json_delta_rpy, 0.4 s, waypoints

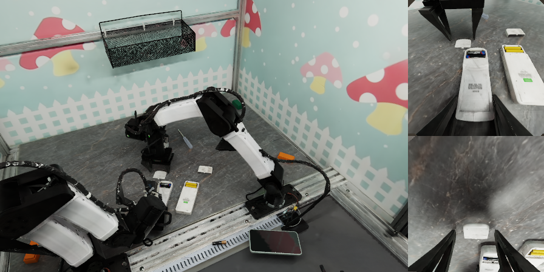R 305 14 22, -1 0 -100, -55 -84 1, 65. L 141 77 13, 69 -46 -56, -57 -82 -1, 52. Camera -416 156 759, 71 -33 -63, -43 -90 -1

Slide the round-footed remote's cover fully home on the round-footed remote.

{"right": {"position": {"x": 1.9, "y": -7.3, "z": -15.7}, "rotation": {"roll": -0.3, "pitch": -0.3, "yaw": -0.7}, "grip": 0.71}, "left": {"position": {"x": 0.0, "y": -0.1, "z": 0.1}, "rotation": {"roll": -0.1, "pitch": 0.0, "yaw": 0.1}, "grip": 0.13}}
